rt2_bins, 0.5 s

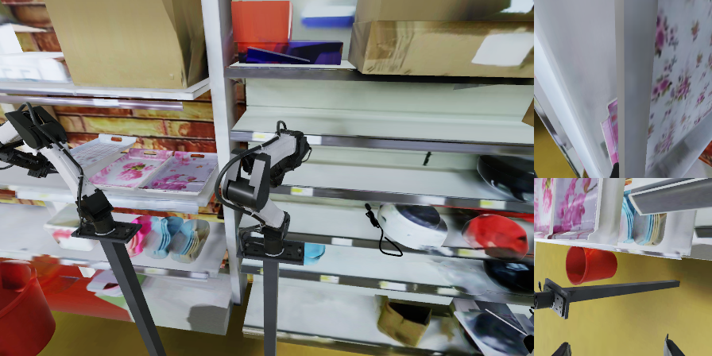R 162 -227 386, 33 70 -63, 14 -69 -71, 56. L 196 648 316, 68 -14 -72, 71 -11 69, 3. Camera -628 -389 855, 85 14 -50, 16 -99 0

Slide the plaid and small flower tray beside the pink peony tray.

0 128 128 129 128 127 128 96 148 166 107 128 139 151 255
